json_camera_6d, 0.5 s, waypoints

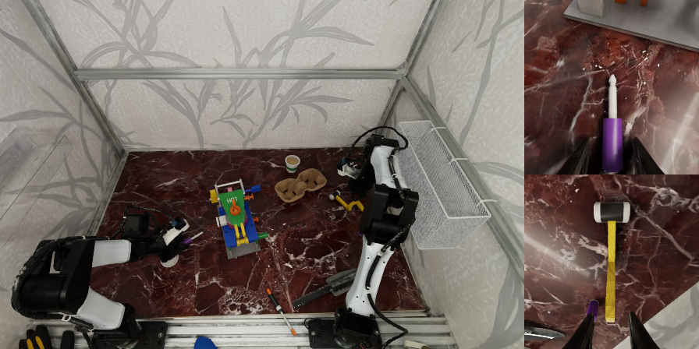R 344 77 948, -1 64 77, 81 -45 38, 34. L -279 239 935, 57 13 81, 58 63 -51, 40. Camera 892, 0 -63 -78
{"right": {"position": [0.344, 0.077, 0.948], "rotation": [-0.584, -0.628, 0.515, 0.812, -0.447, 0.376], "gripper": 0.034}, "left": {"position": [-0.279, 0.239, 0.935], "rotation": [0.576, -0.766, -0.287, 0.585, 0.631, -0.510], "gripper": 0.040}}

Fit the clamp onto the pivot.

{"right": {"position": [0.344, 0.077, 0.947], "rotation": [-0.578, -0.635, 0.512, 0.816, -0.439, 0.377], "gripper": 0.034}, "left": {"position": [-0.279, 0.238, 0.934], "rotation": [0.577, -0.762, -0.293, 0.578, 0.635, -0.513], "gripper": 0.000}}
